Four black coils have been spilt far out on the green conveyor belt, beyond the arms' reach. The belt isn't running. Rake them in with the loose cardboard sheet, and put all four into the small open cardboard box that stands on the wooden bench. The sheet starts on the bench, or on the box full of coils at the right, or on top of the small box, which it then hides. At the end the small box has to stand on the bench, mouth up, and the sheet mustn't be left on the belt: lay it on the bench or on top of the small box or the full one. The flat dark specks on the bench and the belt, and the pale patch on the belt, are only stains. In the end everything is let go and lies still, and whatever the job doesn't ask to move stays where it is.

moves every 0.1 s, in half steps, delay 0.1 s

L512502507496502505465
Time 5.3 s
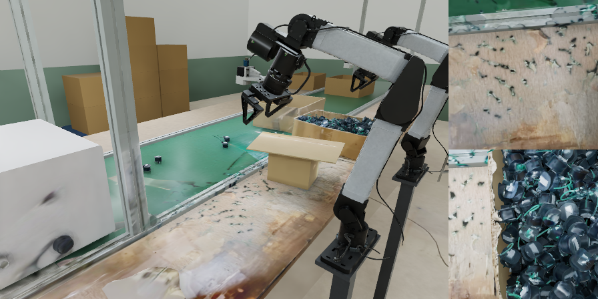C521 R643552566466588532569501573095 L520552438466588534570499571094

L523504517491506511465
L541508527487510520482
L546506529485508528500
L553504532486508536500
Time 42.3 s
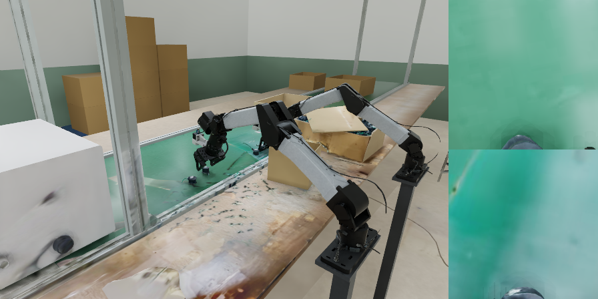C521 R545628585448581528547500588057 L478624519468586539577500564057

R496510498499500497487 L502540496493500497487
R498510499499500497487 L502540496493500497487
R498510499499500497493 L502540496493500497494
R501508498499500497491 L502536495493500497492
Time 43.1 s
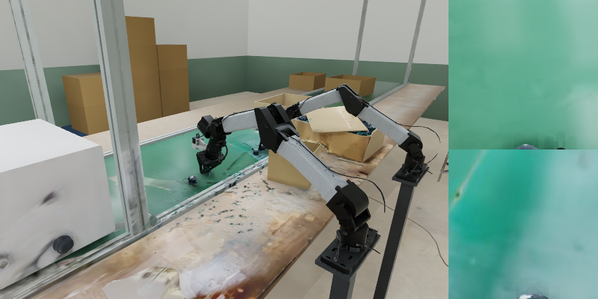C521 R544628585448581528547500588034 L478628518470588537577500564034

R504506500499500497488 L501500498500500500488
R516486494499500497489 L509478491498500499489
R525466487 L514458482
R534450482 L519442476
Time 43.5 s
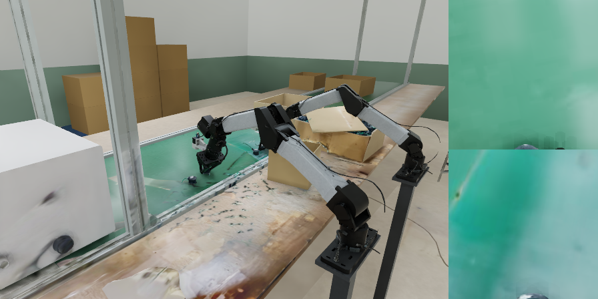C521 R545628584448581528547500588034 L478628518470588537577500564034

R542434479 L523424473
R528434486 L514424484
R511434494 L502428496507500505490
R497434501505500509490 L497438503508500506490
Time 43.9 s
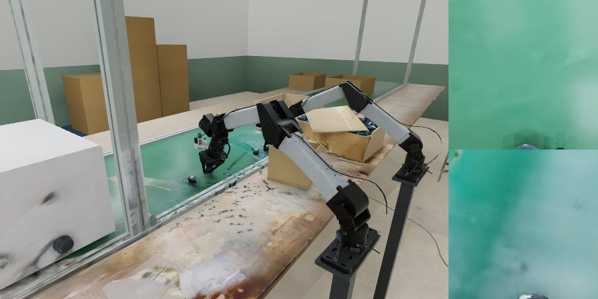C521 R550628581453585525547500588034 L481625514472590533577500564034

R497434503506500511490 L497446503508500506490
R497434503506500511490 L498448504508500506490
R493436506506500511490 L498446505508500508490
R486442507506500511490 L494446508509500509490
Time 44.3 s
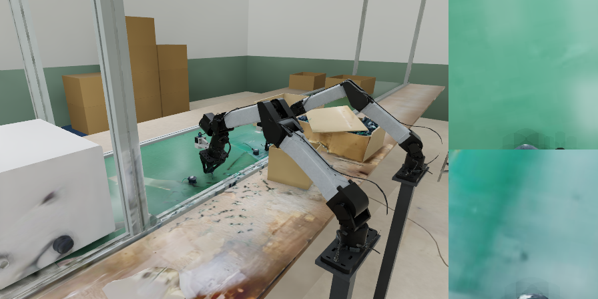C521 R551625581453584525547500588034 L482624513473590533577500564034

R488460508505500509490 L491458509508500506490
R491482505502500505490 L494482504
R494496504 L497504503
R494496504 L499510502
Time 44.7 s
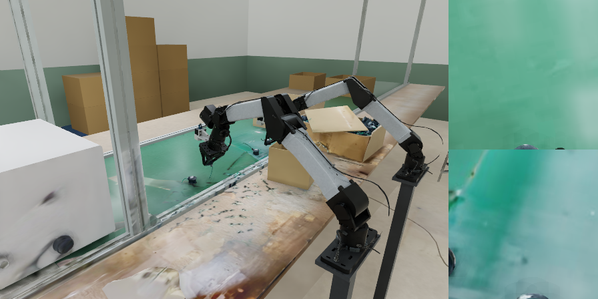C521 R551620581451583526547500588034 L481617514470588536577500564034

R494496504 L499510502
R494496504 L499510502
R494498504 L499510502
R497502503 L499510502
R497504501 L500510500
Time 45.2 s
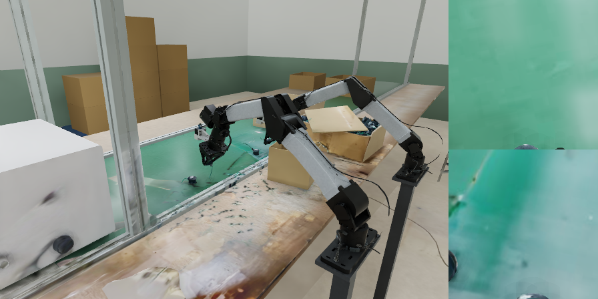C521 R550619582449582527547500588034 L481617514470588537577500564034

R500506500 L500510500
R500508500 L500510500
R500508500 L500510500
R500508500 L516496503
R500508500 L533484504
R502508501 L559462504498496499490
R503508499 L585438505
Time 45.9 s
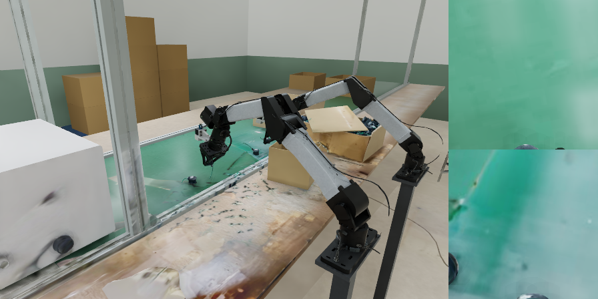C521 R550618582449582527547500588034 L484620515471589535577500564034

R503508499 L608392508504494506490
R501508498 L617360508509492510490
R503508499 L624352500510492511490
R503508499 L628364493510492511490
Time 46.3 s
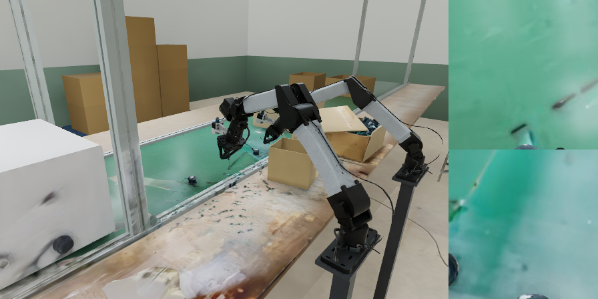C521 R549618582449582527547500588034 L504605519470588538578500563034

R503508499 L628386482509492509490
R503508499 L629398476508492508490
R503508499 L623404478509492509490
R503508499 L618406480513492510490
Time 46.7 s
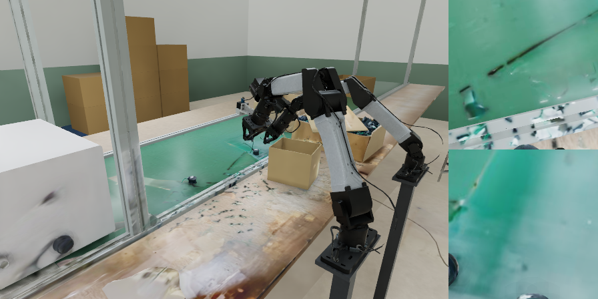C521 R549618582449582527547500588034 L527589520467584543579499561034

R503508499 L608426482516492509490
R503508499 L600446485516492509490
R503508499 L591482488514492508490
R501508498 L585506492516494507490
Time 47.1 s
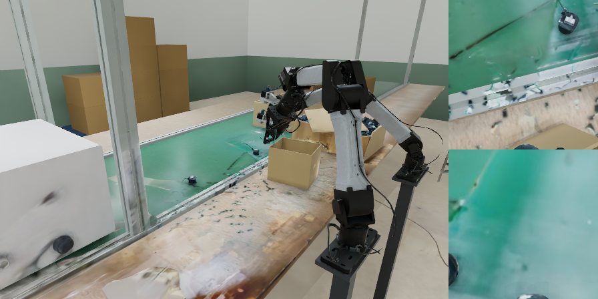C521 R549618582449582527547500588034 L548582520466580549581498559034

R501506498 L571530492515494506490
R503506499 L560538498517496505490
L530552502517494505490
L508564501517494505490
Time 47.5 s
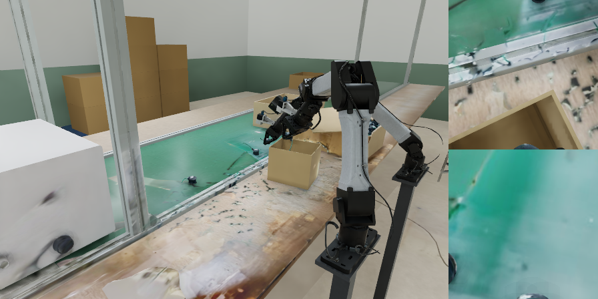C521 R550619582449582527547500588034 L562595519467580551583498556034

L489572500513492506490
L485578500511492505490
L486574502507494505490
L486580496502494505490
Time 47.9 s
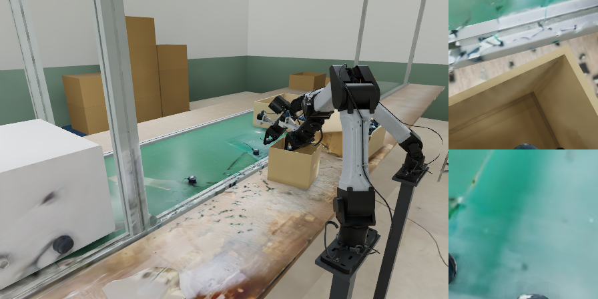C521 R550619582449582527547500588034 L562609517467579552582497557034

L488564493498494504490
L487548490498494504490
L487522494500494504490
L487510494502496505490
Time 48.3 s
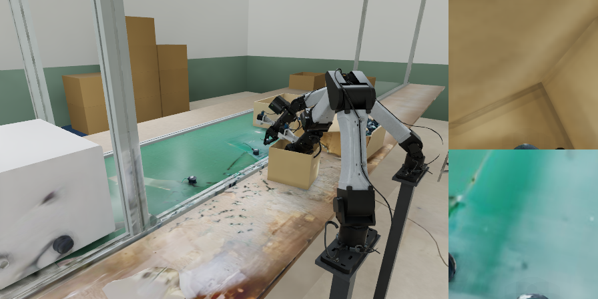C521 R550620582450582527547500588034 L562618517467580550582498557034

R498496499 L488506493500496504515
L487508490498496504515
L488506488498496504511
R499496502 L488508488496496505500
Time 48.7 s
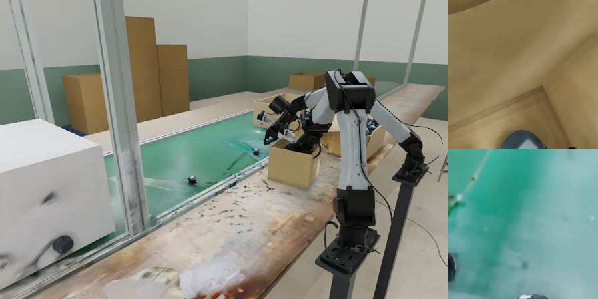C521 R550620582450582527547500588034 L562618517466579552582497557047

R499496502 L490508487497496503500
R500496500 L491506490
R498496499 L493506490
R500496500 L496502494
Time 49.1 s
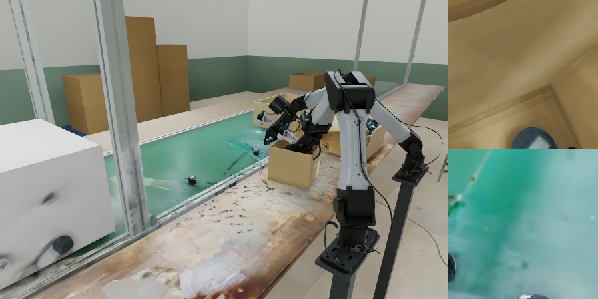C521 R550620582450582527547500588034 L561619516464579550581499558047

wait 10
R497496501
R497496501
R497496501 L501474503506500501500
R497496501 L501450503513500501500
R497496501 L501410503522500501500
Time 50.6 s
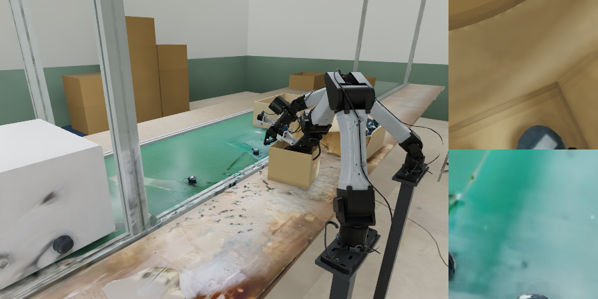C521 R550620582450582527547500588034 L560618515464579550581499559047

R499496502 L502374505530500500500
R498482486502498501490 L504368502530502500500
R499468469502494501490 L504382495526502501500
R500446441500488500490 L498414490511504500528
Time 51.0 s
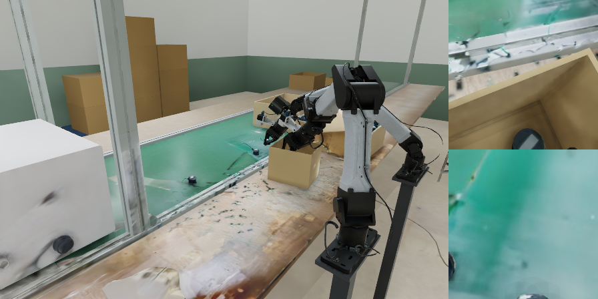C521 R550620581450582527547500588034 L560598516464569562581490558047

R498424416500484500490 L490438487500506500528
R499398393502478501490 L464446488493506501515
R503386379504476502490 L440436491494506499500
R510384373504474502490 L409434493494502499500
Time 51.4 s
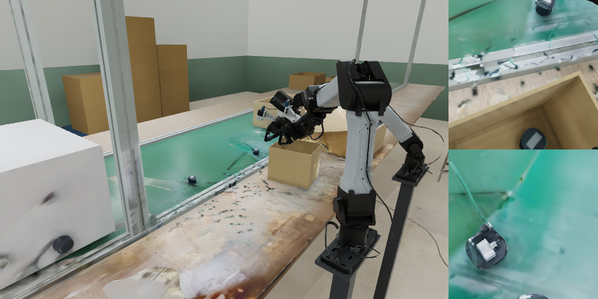C521 R548607567446581523539500592034 L555591513463571560580491559075

R515384373504474502490 L393440490494502499500
R516394374504474502490 L379472486490502498500
R519402373505474504490 L372504483486502496500
R520426371505474504490 L369544479482502492500
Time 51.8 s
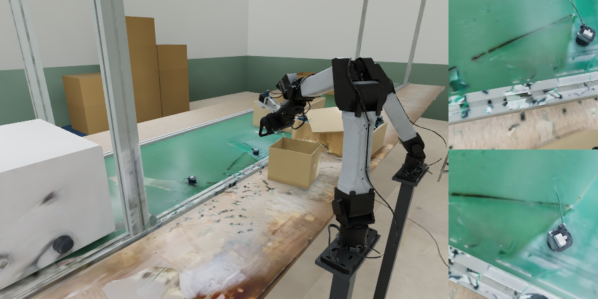C521 R547587547438577517526500597034 L532583509459572556575492566075

R519444368505474504490 L370570477478504490500
R514474369504474502490 L372574474478504490500
R511498371504474502490 L371566476482506492500
R511528380504474502490 L368554477487504494500
